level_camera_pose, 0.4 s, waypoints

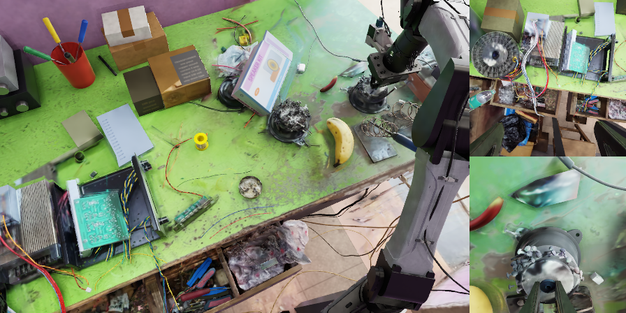R 350 636 521, -4 99 13, 97 0 24, 17. L -294 386 -9, -29 86 43, 84 1 54, 92. Camera 701, 0 89 45, 100 0 0
R587659380496599513597500524017 L426597248471586543584501554092

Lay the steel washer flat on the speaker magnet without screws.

R587659380496599513597501524032
